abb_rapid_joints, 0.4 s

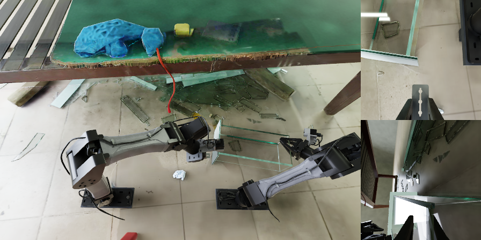R joints -68 133 83 -85 -61 -63, 247 -496 105, 69 64 -34, -8 -39 -92, 23. L joints -63 100 74 -34 15 23, 157 -119 167, -2 -52 -85, -100 0 2, 21. Camera -90 -29 898, 49 1 -87, 1 -100 0
T_ROB_R: MoveAbsJ [-68.5,133.4,82.8,-84.6,-60.7,-63.0], vmax, fine, tool0;
T_ROB_R: g_MoveTo 22.6;
T_ROB_L: MoveAbsJ [-63.2,100.3,73.5,-34.2,15.1,22.6], vmax, fine, tool0;
T_ROB_L: g_MoveTo 21.2;

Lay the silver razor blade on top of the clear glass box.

T_ROB_R: MoveAbsJ [-68.5,133.3,82.8,-82.9,-59.7,-63.9], vmax, fine, tool0;
T_ROB_R: g_MoveTo 11.1;
T_ROB_L: MoveAbsJ [-65.4,109.0,92.0,-40.2,8.7,11.8], vmax, fine, tool0;
T_ROB_L: g_MoveTo 16.9;
